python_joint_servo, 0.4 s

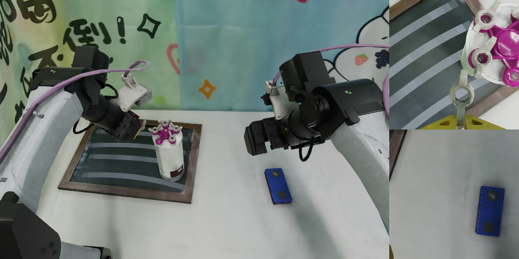R joints 18 71 82 -73 1 1, 262 -147 261, 44 13 -89, 29 -96 0, 90. L joints 0 77 79 -67 17 32, 300 182 230, 39 -30 -87, -59 -81 2, 4. Camera -118 -2 726, 65 5 -76, 7 -100 -1
right.servo_j([0.314, 1.237, 1.424, -1.272, 0.012, 0.011])
right.gripper.move(0.090)
left.servo_j([-0.005, 1.351, 1.375, -1.176, 0.299, 0.558])
left.gripper.move(0.004)

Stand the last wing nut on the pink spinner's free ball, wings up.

left.servo_j([-0.163, 1.232, 1.325, -1.183, 0.122, 0.234])
left.gripper.move(0.000)
